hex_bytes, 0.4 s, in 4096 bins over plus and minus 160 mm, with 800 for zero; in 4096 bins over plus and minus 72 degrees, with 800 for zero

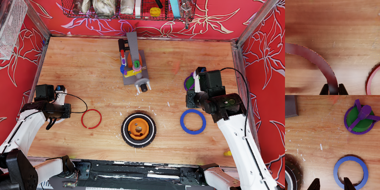R 199 680 267, -10 89 45, 99 10 2, 33. L -376 840 257, 1 96 27, 100 -1 -1, 12. Camera 890, -1 93 38, 100 1 0

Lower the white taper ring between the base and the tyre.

77CACA71E784827864A807BFA726B27EA7FC812FFF
